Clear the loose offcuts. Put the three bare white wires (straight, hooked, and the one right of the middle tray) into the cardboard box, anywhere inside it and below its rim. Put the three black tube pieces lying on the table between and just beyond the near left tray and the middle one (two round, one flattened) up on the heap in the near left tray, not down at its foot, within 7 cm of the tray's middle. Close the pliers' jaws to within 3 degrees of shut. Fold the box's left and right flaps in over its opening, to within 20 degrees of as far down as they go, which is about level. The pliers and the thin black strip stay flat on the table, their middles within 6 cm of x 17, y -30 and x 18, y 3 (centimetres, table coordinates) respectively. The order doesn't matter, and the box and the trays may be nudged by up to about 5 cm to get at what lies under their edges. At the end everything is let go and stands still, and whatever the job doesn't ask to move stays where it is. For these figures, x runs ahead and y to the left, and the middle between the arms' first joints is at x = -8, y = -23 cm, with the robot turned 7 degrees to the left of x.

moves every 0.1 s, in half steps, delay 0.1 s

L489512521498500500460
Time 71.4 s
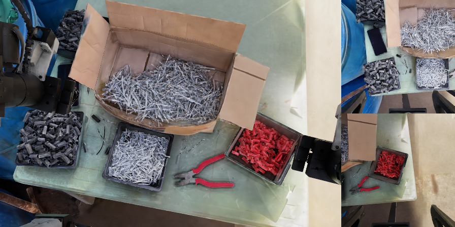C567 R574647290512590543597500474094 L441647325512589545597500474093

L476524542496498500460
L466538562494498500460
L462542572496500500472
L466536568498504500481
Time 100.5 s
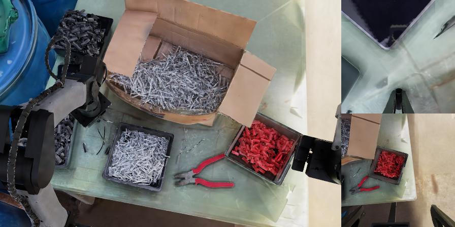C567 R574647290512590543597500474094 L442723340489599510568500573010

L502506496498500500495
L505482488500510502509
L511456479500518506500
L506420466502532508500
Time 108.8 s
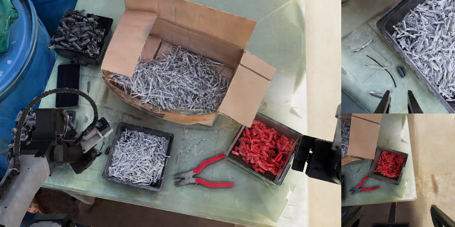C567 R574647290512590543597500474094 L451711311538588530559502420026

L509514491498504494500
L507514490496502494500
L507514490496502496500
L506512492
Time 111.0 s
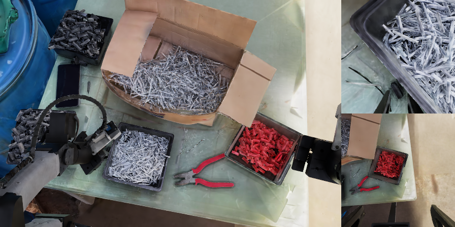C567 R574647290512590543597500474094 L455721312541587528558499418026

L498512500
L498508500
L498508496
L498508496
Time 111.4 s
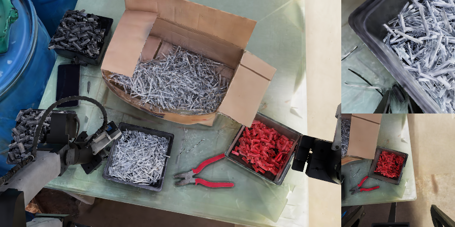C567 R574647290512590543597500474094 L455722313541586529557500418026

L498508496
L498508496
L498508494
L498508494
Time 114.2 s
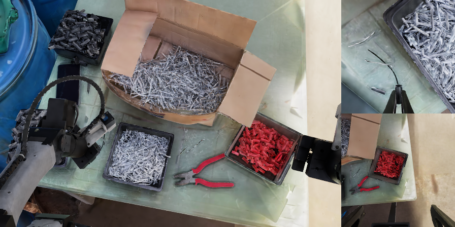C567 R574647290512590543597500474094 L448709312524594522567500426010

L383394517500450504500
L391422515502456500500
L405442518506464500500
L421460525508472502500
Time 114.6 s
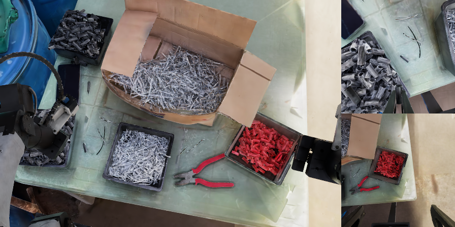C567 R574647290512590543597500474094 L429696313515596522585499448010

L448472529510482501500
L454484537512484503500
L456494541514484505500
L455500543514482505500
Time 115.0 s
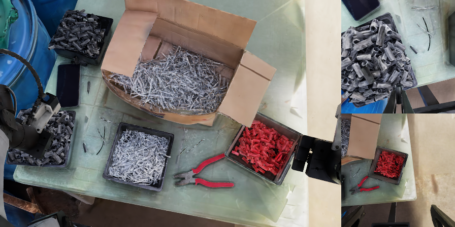C567 R574647290512590543597500474094 L422695311513597518591495458010

L455500545516482507500
L461496546518484507500
L465498548520486507500
L469500546518486507500
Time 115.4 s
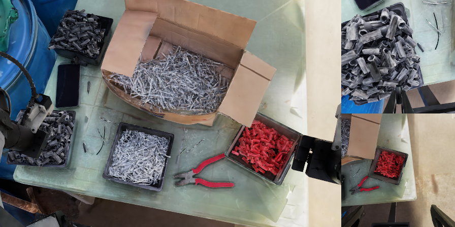C567 R574647290512590543597500474094 L418697311512598517593494464010

L471504544518486507500
L472508542516486507500
L472510540516486507500
L474504542516490507500
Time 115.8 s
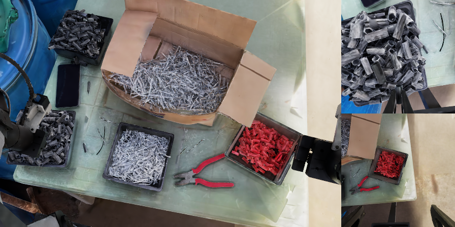C567 R574647290512590543597500474094 L417699311511598516595495468010

L476498542518492507500
L476494542518494507500
L478492541518494507500
L480492539518494507500
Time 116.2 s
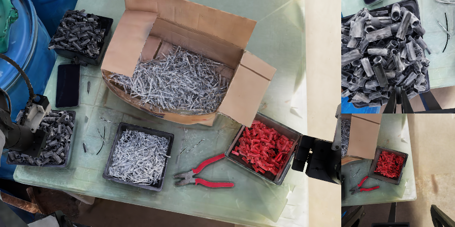C567 R574647290512590543597500474094 L416700311510598516595495470010

L480492541518494507500
L482492537518496505500
L484492531514496505500
L489494523510498503500
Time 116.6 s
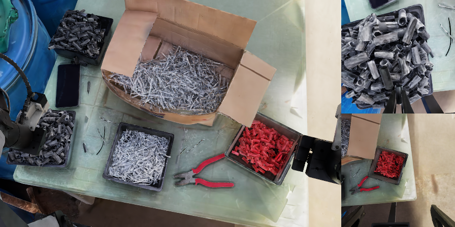C567 R574647290512590543597500474094 L415700314508598519596497472010

L495496516508500502500
L499496510
L502498504
hold
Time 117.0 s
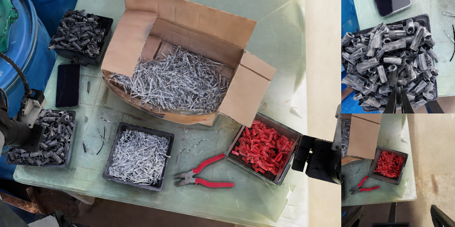C567 R574647290512590543597500474094 L414699316507597523596500472010

L504498500
L504498498
L504498498
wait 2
L502500498500500498514
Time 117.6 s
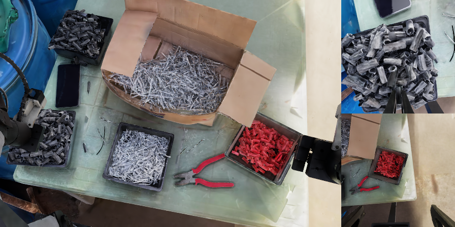C567 R574647290512590543597500474094 L414699316507597524596500472010

L502500498500500500514
L500500498500500500508
hold
hold
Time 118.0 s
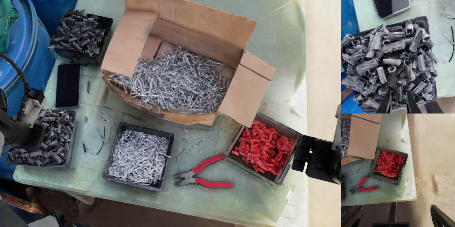C567 R574647290512590543597500474094 L414699316507597524596500472023

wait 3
L510480499500490500500
L522460499502480500500
L546452499504466500500
L566448500506456502500
L550462501504460504500
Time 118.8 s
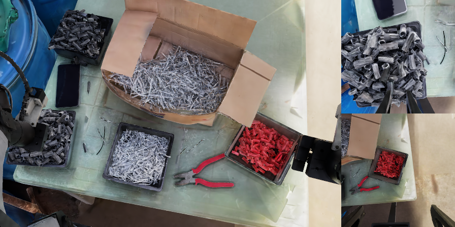C567 R574647290512590543597500474094 L419695316507596526598499480023

L550486499504456504500
L552510497502452506500
L560520496504454508500
L556534503509450509500
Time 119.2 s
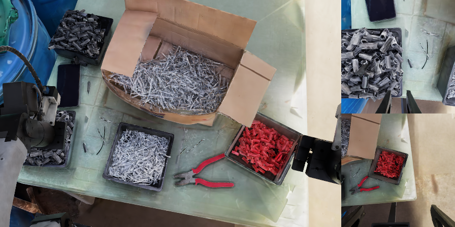C567 R574647290512590543597500474094 L431693314503596528600499494023

L543542511513444511500
L535546516515446511500
L515548521515448511500
L500546526515452511500
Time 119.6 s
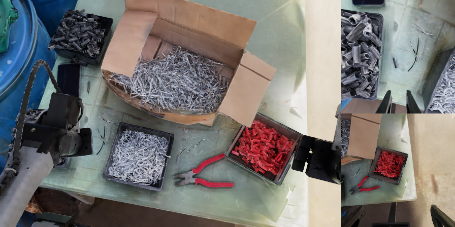C567 R574647290512590543597500474094 L441701312495596528599502511023

L491542525515458511500
L491534525515468511500
L493522522515476509500
L491516523513480509500
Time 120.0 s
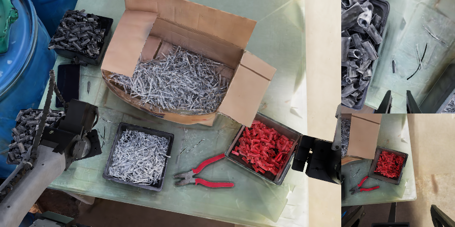C567 R574647290512590543597500474094 L442708313488595529596504528023

L489514519511484509500
L489516515509486509500
L487518513507488510500
L489518513507490510500
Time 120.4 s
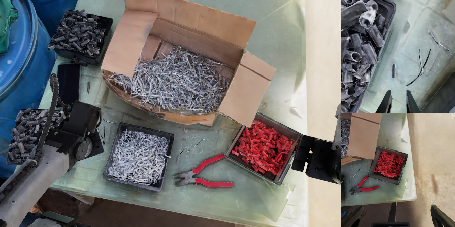C567 R574647290512590543597500474094 L441710314485594530594504534023

L489518513507490510500
L489512511505492510500
L491506511505494510500
L493502510504496508500
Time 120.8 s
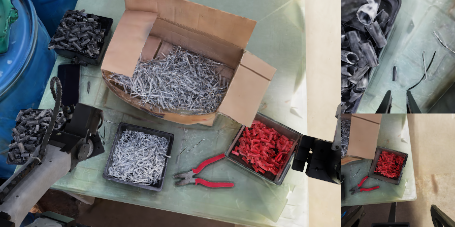C567 R574647290512590543597500474094 L441713314484594530593504537023

L492500508504498508500
L492502508504498508500
L492502506503498510500
L492502504502498508500
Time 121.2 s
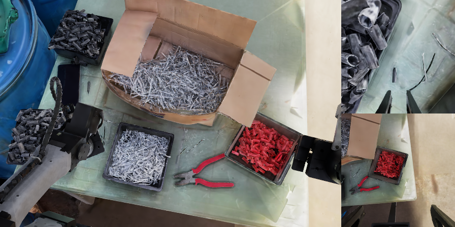C567 R574647290512590543597500474094 L441713315483593531592504538023

L494500502502498506500
L496498502
hold
hold
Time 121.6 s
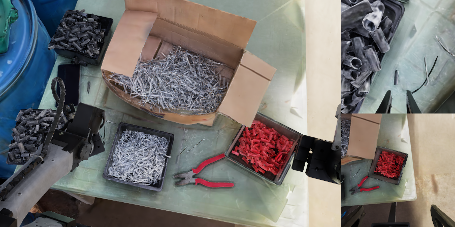C567 R574647290512590543597500474094 L440713315480592532592506539023

hold
hold
L498510498
L496520498
L492530498
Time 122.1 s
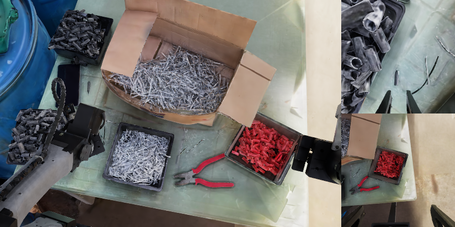C567 R574647290512590543597500474094 L440714315480592532592507539023

L492532500
L494530504
L494522506
L496516508
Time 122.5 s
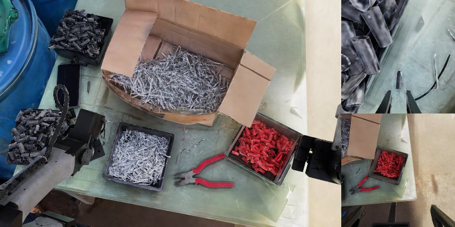C567 R574647290512590543597500474094 L439719314479593532592507539023

L496514508
L498514506
L498514504
L498514502
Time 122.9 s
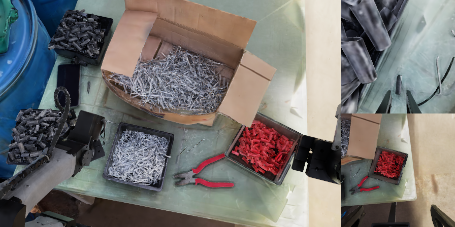C567 R574647290512590543597500474094 L439721314479592533592507539023

L498516502
L498512502
L498508502
L498508498
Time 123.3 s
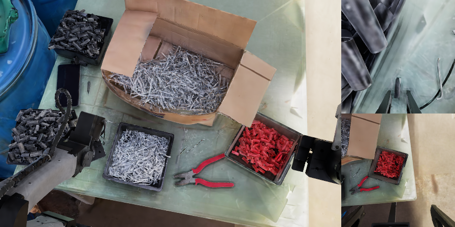C567 R574647290512590543597500474094 L439722315479592534592506539023

L498508496
L496506496494502498500
L498506494494502498500
L500506494494502498500
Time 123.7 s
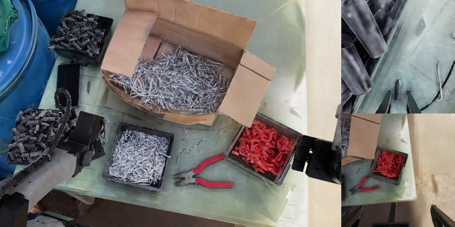C567 R574647290512590543597500474094 L438722316479592535592506539023

L502506492494502498500
L502506492494502498500
L502506494494502498495
L502506494494502498495
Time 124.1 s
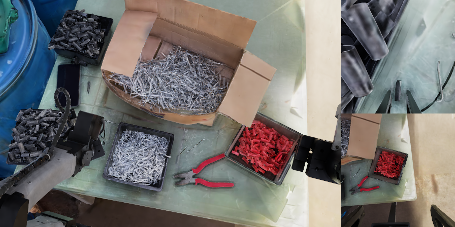C567 R574647290512590543597500474094 L438722316480592535592506539022

L502506494496500498495
L500506492496500500495
L500506492496500500495
L498506492494500500495
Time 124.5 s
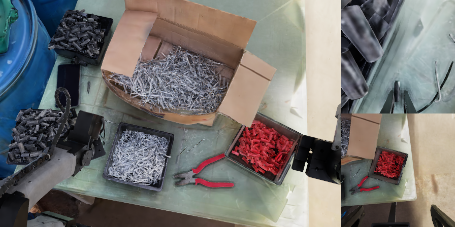C567 R574647290512590543597500474094 L439722316481592535592505538015

L498504492494500500495
L497504490494500500495
L497504490494500500495
L495504488494498502495
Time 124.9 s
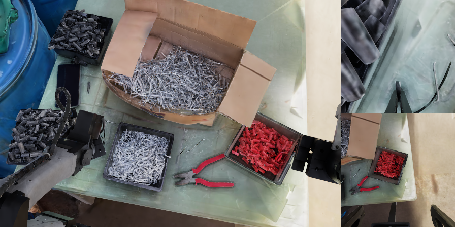C567 R574647290512590543597500474094 L439722316481592535592504538007

L495504488494498502495
L495504488494498502495
L495504488494498502509
L495504488
L495504488
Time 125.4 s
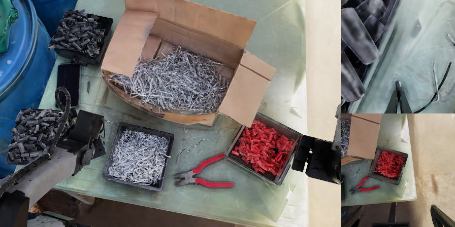C567 R574647290512590543597500474094 L439722316481592535592504538007

L495504488
L495504488
L495504488
L495504488
L495504488
L499478490496500502500
L505452490496502502500
L506412494498506500500
L510374507506508498500
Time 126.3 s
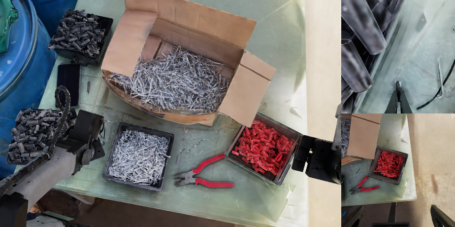C567 R574647290512590543597500474094 L438721314480593531592507537007

L493356516510508495500
L471360512506510498500
L444396501498508498500
L432422498496508498500
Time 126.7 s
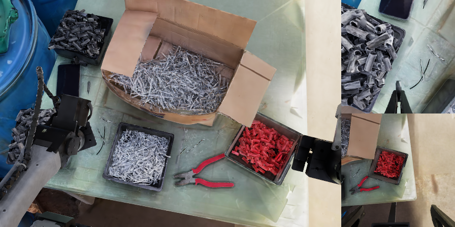C567 R574647290512590543597500474094 L436701317482592536593504536007

L436442498496512496500
L436456506498514494500
L435462516500514492500
L435470522500514492500
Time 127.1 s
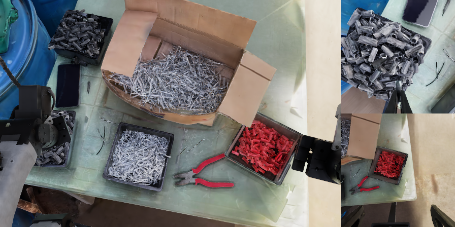C567 R574647290512590543597500474094 L422695316484594529592504538007

L463476522502514496500
L475486524504514496500
L479492523504512496500
L474496526504508496500
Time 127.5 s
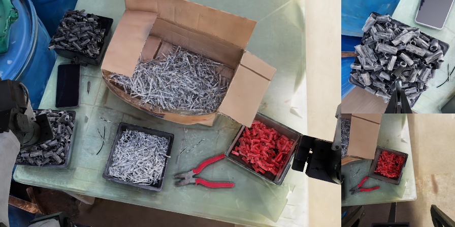C567 R574647290512590543597500474094 L414696316487596524593503536007

L472494528506506496500
L478486529510506497500
L482486529510506499500
L486490529510504501500
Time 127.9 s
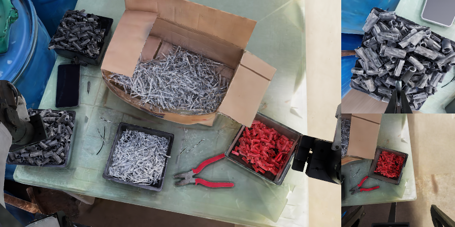C567 R574647290512590543597500474094 L411698316492598520594500534007

L484496529508504504500
L480500529508502504500
L478506529508502504500
L478506529508500504500
